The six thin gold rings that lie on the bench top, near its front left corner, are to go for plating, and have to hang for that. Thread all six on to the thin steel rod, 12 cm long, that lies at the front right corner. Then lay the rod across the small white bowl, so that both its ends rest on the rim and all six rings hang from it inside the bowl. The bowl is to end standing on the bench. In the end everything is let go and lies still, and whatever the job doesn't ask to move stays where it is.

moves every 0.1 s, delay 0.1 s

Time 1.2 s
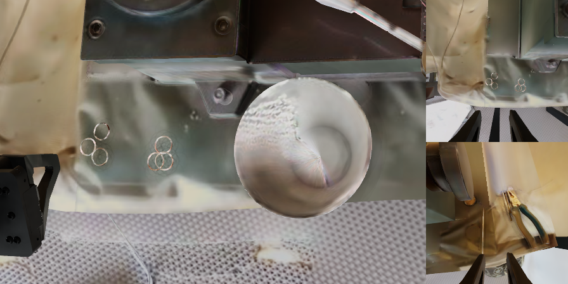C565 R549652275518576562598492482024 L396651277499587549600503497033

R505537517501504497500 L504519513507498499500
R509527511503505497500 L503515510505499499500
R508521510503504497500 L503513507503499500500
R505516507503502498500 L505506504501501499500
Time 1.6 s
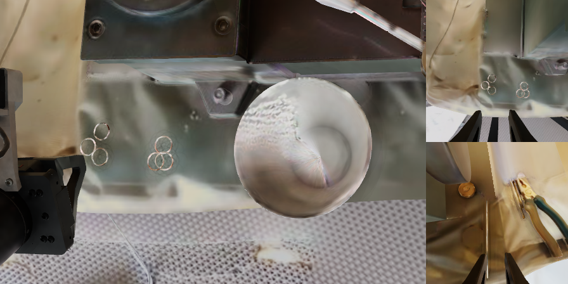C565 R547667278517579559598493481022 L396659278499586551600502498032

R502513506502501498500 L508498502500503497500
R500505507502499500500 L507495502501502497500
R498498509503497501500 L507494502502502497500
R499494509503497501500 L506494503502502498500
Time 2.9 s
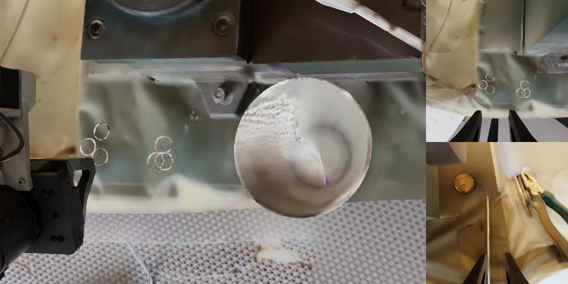C565 R546672279516580558598494481022 L397661278499587549600502497032

R501493508503498500500 L504494503502501498500
R501494506 L504494503
R501497503 L504494503
L504494503
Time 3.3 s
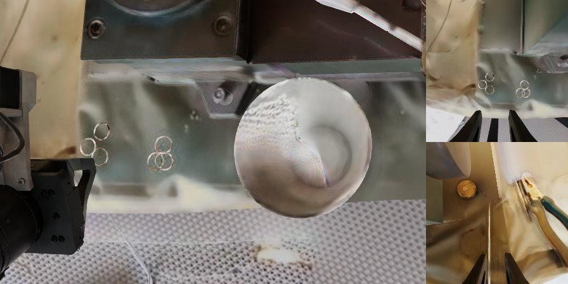C565 R546671280516578560598494482022 L397661278499587549600502497032

L504494503
L504494503
L503494503
L503494503
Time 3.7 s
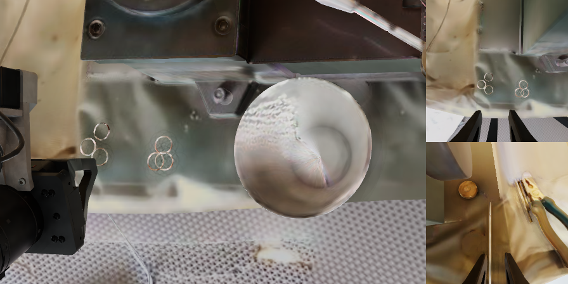C565 R546671280515578561598495483022 L398661278500587549600501497032

L502495503
L502495503
R498508498498500502500 L502495503
R495517496495500505500 L502495503
R494520495494500506500 L502495503
R494517495495500505500 L502495503
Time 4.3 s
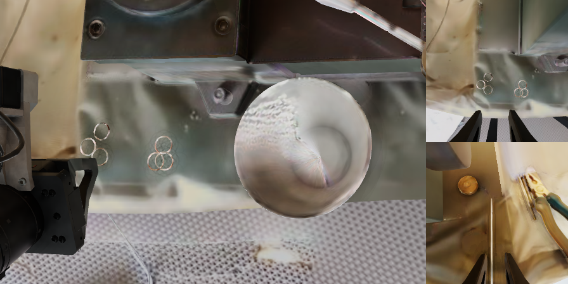C565 R545674280512580558598497483022 L398661278501587549600501497032

R496511496497500503500 L502495503
R496510496497500503500 L501495502
R496509497497500503500 L501496502
R496509497497500502500 L500498501
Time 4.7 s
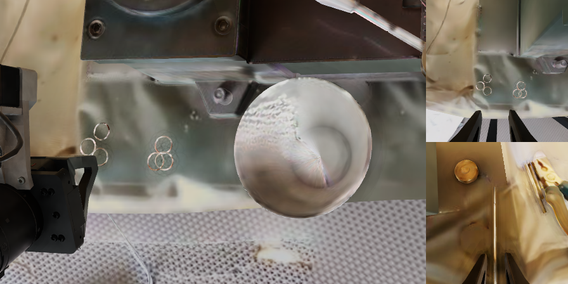C565 R544678279509583555599500483022 L398660279501586550600501496032

R496508496497500502478
R495509495497500502478
R496509493496500502492 L511496517510508495500
R496509493496501502500 L521493534520516490500
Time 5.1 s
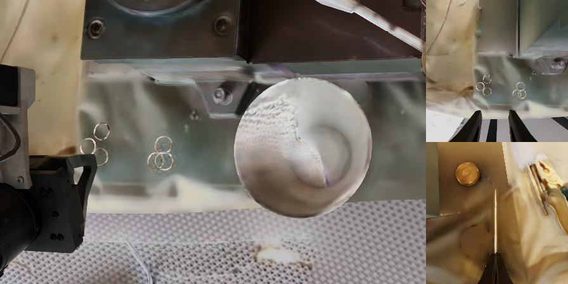C565 R544678280508583556599501484001 L399660279502586551600500496032

R495510492496501502500 L516501537522517491500
R495510492496501502500 L506512531520514495500
R493505488497498499499 L498521524513513501500
R490500485498496496499 L495523520510512504500
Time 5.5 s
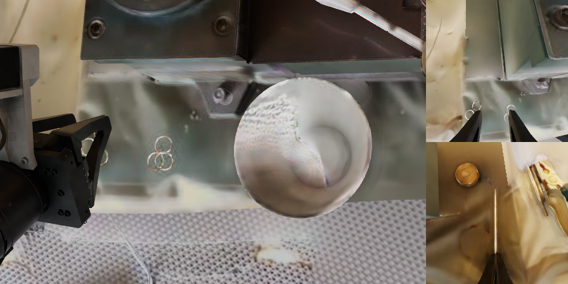C565 R544678280508583556599501484001 L402660288515575565599493484032

R482499477499494500499 L494522518505511505500
R474497471501493504499 L494522514502510506500
R478501468500496506499 L494521507499507504500
R482506467499498506499 L493522501496504503500
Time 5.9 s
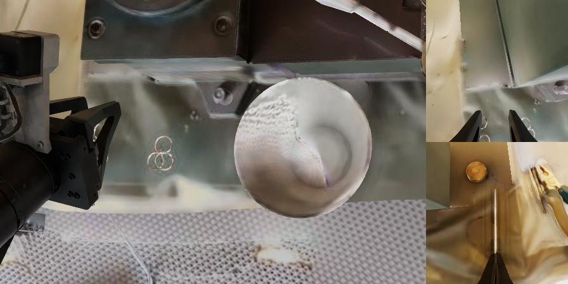C565 R542675276508581559599499488001 L400668292518575564597497477032

R483512474497499506499 L493517498496502502500
R482515479496498507499 L494515496496501502500
R494508489496501501499 L490512496496498503500
R509502494497504496499 L486511495495494505500
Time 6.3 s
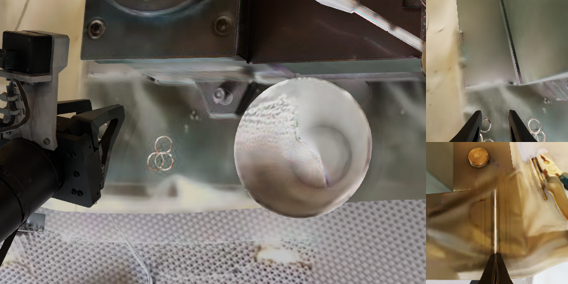C565 R541676271506581559599501488001 L398672292517577561597497476032

R509502495497504496499 L486510496496495505500
R508501495497504496499 L488510496496495504500
R506501495498503497499 L490510495496496503500
R505501496498503498499 L491509495496497503500
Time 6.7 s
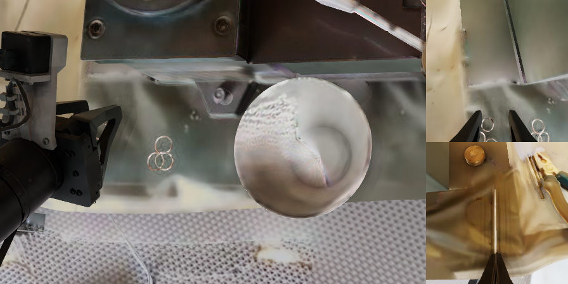C565 R542676271508581558599500487001 L397672292515578561597499478032

R505501496498503498499 L491509495496497503500
R505501496498503498499 L492509495496497502500
R504501496498503498499 L492509495496497502500
R504501496499503498499 L492509495496497502500
R504501496499503498499 L492509495496497502500
R504501496499503498499 L492509495496497502500
R503501496498503498499 L493508495496497502500
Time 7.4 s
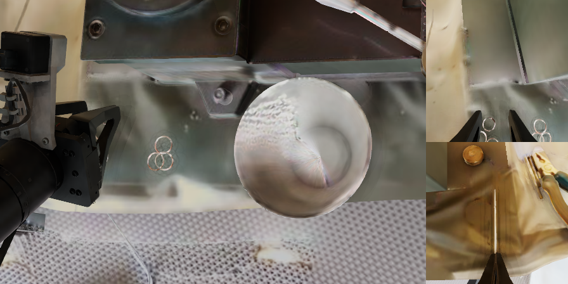C565 R543676271509581558599499486001 L397673292514578561598499478032

R503501496498503499499 L495506496497498502500
R502501496498502499499 L497504497
R502501496 L498504497
R502501497 L499503497
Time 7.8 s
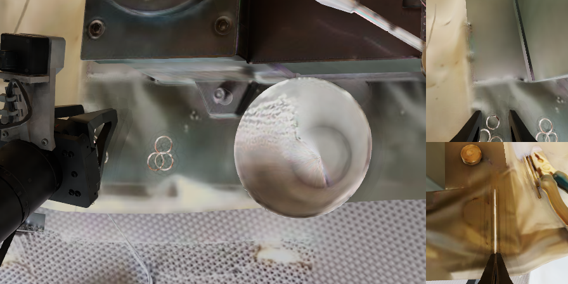C565 R543676270510581557599498486001 L395674292512580559598500480032

R502501497 L499503498
R502501497 L499503498
R502501497 L500503498
R502501497 L500502498
R501501497 L500502498
R501500498 L500502498
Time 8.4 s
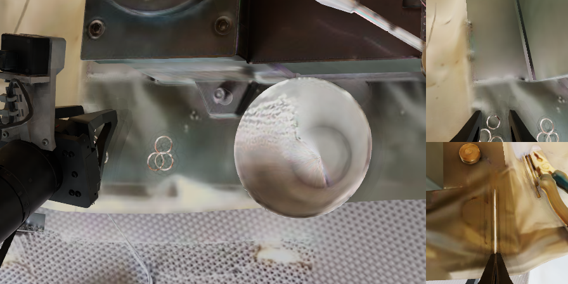C565 R544676270510582557599498485001 L395674292511580559598501480032

R500500498 L500502498
L500502498
L500502498
L500502498
L500502498
L500502498
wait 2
